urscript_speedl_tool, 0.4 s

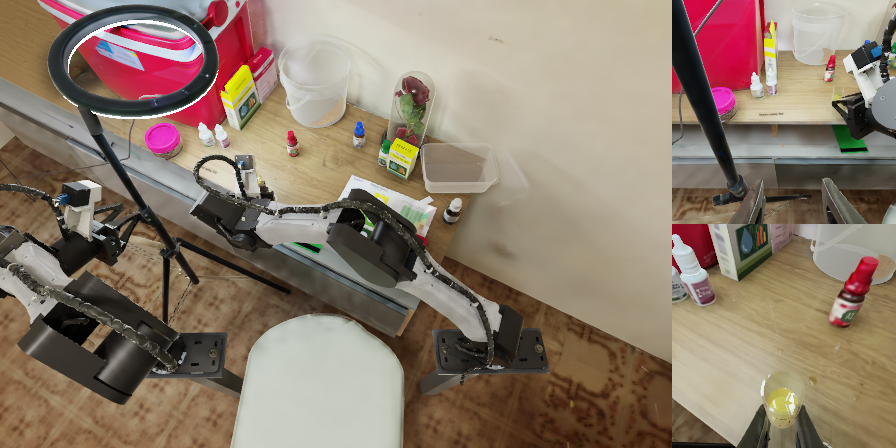R -185 790 505, 2 46 89, 100 -5 0, 19. L -390 658 364, 42 36 83, 89 -1 -45, 39. Camera 827, -1 89 46, 100 1 0

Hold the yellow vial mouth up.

speedl(in_tool([0.077, 0.057, -0.070, 0.25, -0.04, 0.08]), a=5) # right
rq_move(241) # right
speedl(in_tool([0.000, 0.000, 0.000, 0.00, 0.00, 0.00]), a=5) # left
rq_move(150) # left
